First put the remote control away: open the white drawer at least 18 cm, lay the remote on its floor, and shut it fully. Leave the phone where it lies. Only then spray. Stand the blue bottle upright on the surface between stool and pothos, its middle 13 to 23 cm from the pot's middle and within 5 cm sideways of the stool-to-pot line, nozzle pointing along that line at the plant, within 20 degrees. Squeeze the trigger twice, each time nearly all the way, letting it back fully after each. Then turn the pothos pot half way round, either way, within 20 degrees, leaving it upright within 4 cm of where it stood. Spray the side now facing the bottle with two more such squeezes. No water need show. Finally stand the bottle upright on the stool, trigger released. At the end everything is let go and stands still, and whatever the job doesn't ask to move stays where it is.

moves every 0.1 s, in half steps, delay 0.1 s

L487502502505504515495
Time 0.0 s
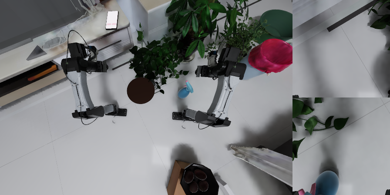C575 R594648336503589546600500494092 L418643349504587550600499494092

L475504501509508528495
L467504502514514541493
L462498497517516548495
L460496494517518550493
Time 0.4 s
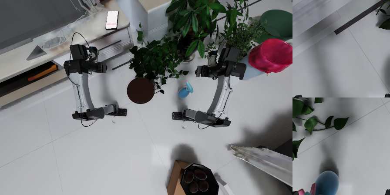C575 R594648336503589546600500494092 L415645350496584554599511491085

L458496494514516552495
L458498496512518553493
L458500496512518553495
L458500494512518553493
